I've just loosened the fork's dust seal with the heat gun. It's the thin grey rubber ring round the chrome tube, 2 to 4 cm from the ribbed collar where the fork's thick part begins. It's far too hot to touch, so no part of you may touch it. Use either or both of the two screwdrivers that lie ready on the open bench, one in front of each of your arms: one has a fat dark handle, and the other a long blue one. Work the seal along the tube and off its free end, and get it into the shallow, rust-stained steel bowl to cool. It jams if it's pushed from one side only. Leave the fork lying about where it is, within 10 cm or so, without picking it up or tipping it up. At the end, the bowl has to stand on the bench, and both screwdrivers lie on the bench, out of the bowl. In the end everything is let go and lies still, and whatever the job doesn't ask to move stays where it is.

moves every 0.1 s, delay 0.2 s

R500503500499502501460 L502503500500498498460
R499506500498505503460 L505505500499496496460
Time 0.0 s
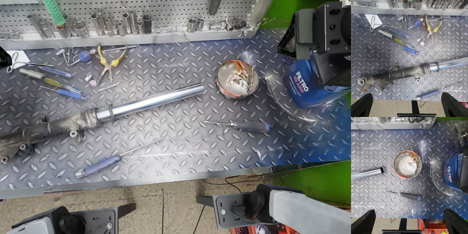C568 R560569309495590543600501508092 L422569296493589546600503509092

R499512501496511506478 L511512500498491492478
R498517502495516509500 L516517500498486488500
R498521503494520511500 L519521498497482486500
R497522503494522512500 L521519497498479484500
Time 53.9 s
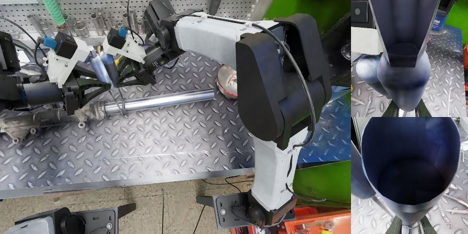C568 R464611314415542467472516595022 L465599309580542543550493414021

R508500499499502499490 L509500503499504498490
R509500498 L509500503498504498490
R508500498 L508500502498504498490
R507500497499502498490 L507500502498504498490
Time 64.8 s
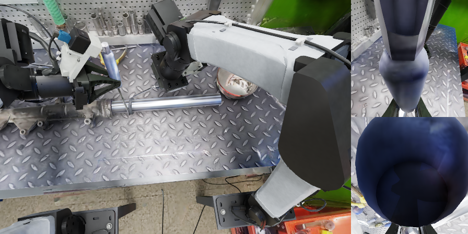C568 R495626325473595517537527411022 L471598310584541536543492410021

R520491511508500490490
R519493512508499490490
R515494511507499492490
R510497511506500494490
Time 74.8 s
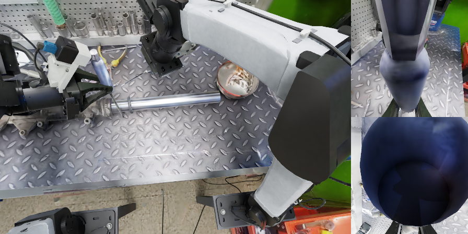C568 R488615332471593522548534419021 L466597306580540544549497413021

R501521502499492488490 L497501496
R500521500499492488490 L500502496
R499522498499492489490 L500502496
R501523494499493489490 L500502496
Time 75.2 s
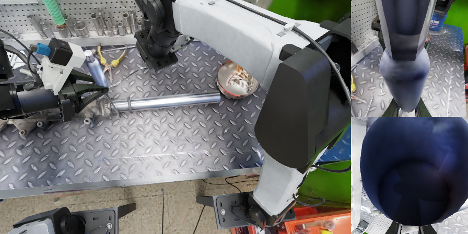C568 R485615334470593521552534422021 L464597305579540546551498414021

R504524491499495489490 L500502496
R505525489499496488490 L501501497
R506527488499497488490
R507528489499499488490
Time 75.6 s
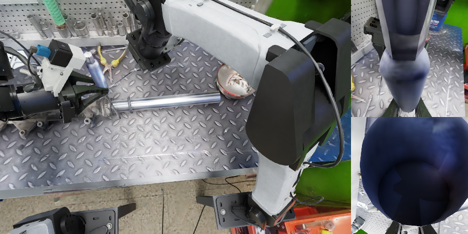C568 R480615333469593519556534424021 L464597305579540546551497414021

R509529489499500489490
R512530490498501488490
R515531491498501487490
R514529493498501487490
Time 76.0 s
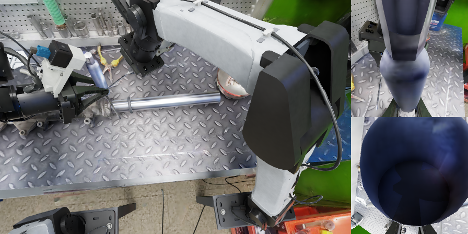C568 R475615330467592519558536426021 L464597304579540546551497414021

R514529494499501487490 L499500500
R514529495499501487490 L498500500500498500490
R513530496499501487490 L496500500
R513529498499501487490 L493500500501497500490
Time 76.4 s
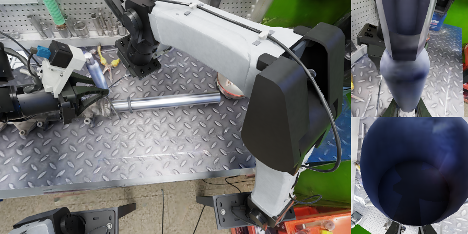C568 R474615328467592518558535426021 L464597304579540546551496414021

R512529499499501487490 L492500501501496500490
R511526500500501487490 L492500500501497500490
R510523501501501488490 L492499501501497501490
R510521501501501488490 L492498501502497501490
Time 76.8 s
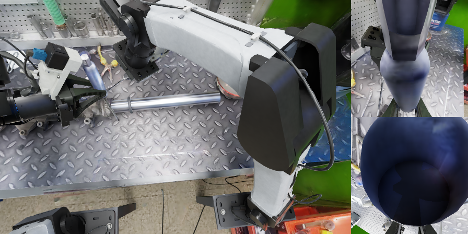C568 R472617327467593517558534426021 L463597303578540548554496416021

R510521502501501488490 L494499500501497501490
R512522502501502487490 L496499500
R514523501501502487490 L497500501
R516523502501502487490 L497501502
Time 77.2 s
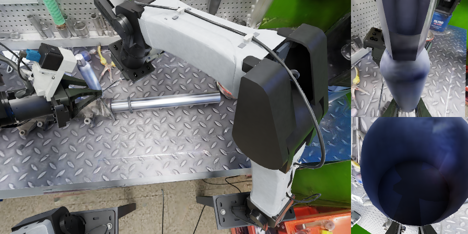C568 R469617327467593517558534426021 L461597303577540551556497417021

R517522503501501487490 L497501502
R518522503501501487490 L498501502
R518522503501501487490 L498501501
R518523503501501487490 L499501501
